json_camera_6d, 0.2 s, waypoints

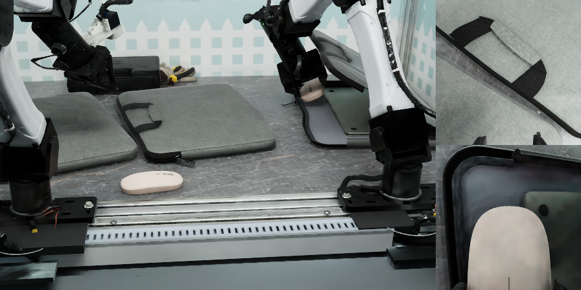R 225 -142 1452, 41 47 79, 90 -34 -26, 57. L -224 -121 1168, 37 48 79, 82 23 -52, 33. Camera 502, 0 -91 -40
{"right": {"position": [0.225, -0.142, 1.452], "rotation": [-0.144, -0.817, 0.558, 0.902, -0.340, -0.265], "gripper": 0.057}, "left": {"position": [-0.224, -0.121, 1.168], "rotation": [0.438, -0.845, 0.306, 0.819, 0.234, -0.525], "gripper": 0.033}}

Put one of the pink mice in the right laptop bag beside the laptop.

{"right": {"position": [0.225, -0.117, 1.457], "rotation": [-0.144, -0.798, 0.585, 0.911, -0.337, -0.237], "gripper": 0.016}, "left": {"position": [-0.224, -0.121, 1.168], "rotation": [0.439, -0.845, 0.305, 0.818, 0.235, -0.525], "gripper": 0.034}}
